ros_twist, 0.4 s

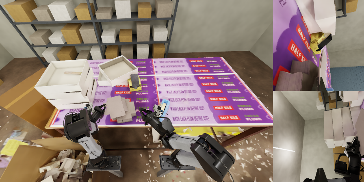R 252 -8 239, 68 70 19, 1 25 -97, 0. L 372 270 110, 91 -39 -14, 5 -23 97, 1. Camera -125 6 860, 65 2 -76, 0 -100 -2

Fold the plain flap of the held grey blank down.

right_twist: {linear: {x: 0.000, y: 0.000, z: 0.000}, angular: {x: 0.00, y: 0.00, z: 0.00}}
right_gripper: {position: 0.000}
left_twist: {linear: {x: -0.001, y: 0.008, z: -0.028}, angular: {x: -0.01, y: 0.01, z: 0.00}}
left_gripper: {position: 0.000}
